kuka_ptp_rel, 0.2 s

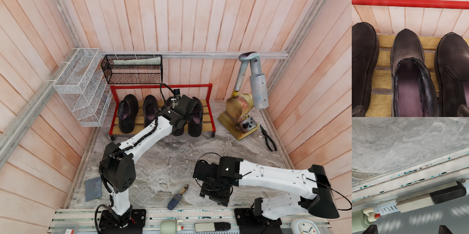R joints 71 80 64 -74 -10 93, 47 -79 131, -16 7 -98, -37 -93 0, 60. L joints -40 105 97 -37 -34 -31, 436 59 251, 81 5 -58, 8 -100 3, 91. Camera -120 78 871, 64 -2 -77, -1 -100 1

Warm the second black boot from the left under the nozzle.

R: GRIP(59.9)
L: PTP_REL {A1 -0.22, A2 1.77, A3 1.98, A4 0.11, A5 0.45, A6 0.19}
L: GRIP(91.9)
